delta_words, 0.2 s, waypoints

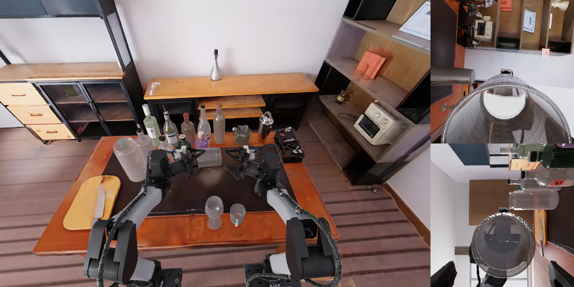R 46 578 469, -90 0 43, -1 100 -1, 93. L -54 578 474, 89 5 46, 1 -100 9, 79. Camera 872, 0 72 70, 100 0 0

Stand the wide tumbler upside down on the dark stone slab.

R left 11 up 2 away 7 tipaway 0 open 1 L right 1 up 4 tipaway 1 close 40
